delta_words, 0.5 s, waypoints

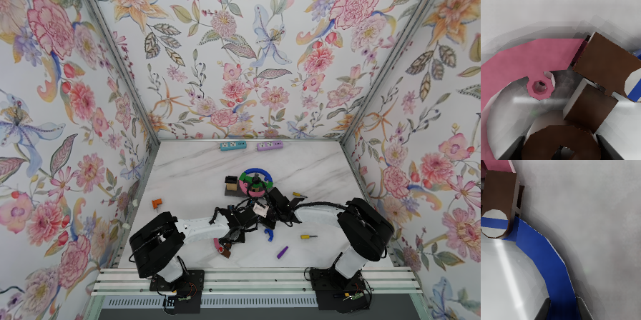R 91 874 367, -47 87 17, 35 0 94, 18. L -32 875 287, -1 98 18, 100 0 6, 54. Camera 892, 0 77 63, 100 0 0

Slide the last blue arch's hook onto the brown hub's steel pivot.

R left 3 near 5 tipnear 1 ccw 1 tipleft 1 close 18 L right 0 tipaway 0 close 41
